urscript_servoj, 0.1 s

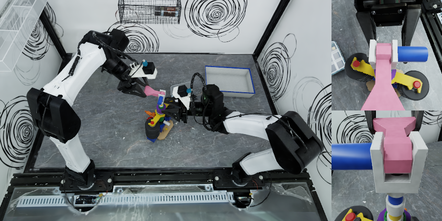R joints 33 77 29 35 -45 -7, 235 -9 202, 19 97 -17, 98 -20 -4, 47. L joints -23 100 102 -85 42 79, 265 70 271, -17 -66 -73, -97 25 0, 41. Camera -196 20 860, 53 -4 -85, -3 -100 3
servoj([0.5777, 1.3524, 0.4990, 0.6105, -0.7872, -0.1287]) # right
rq_move(128) # right
servoj([-0.4084, 1.7444, 1.7859, -1.4849, 0.7317, 1.3840]) # left
rq_move(142) # left

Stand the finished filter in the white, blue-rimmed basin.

servoj([0.6035, 1.3955, 0.5421, 0.6893, -0.7281, -0.1032]) # right
rq_move(131) # right
rq_move(174) # left
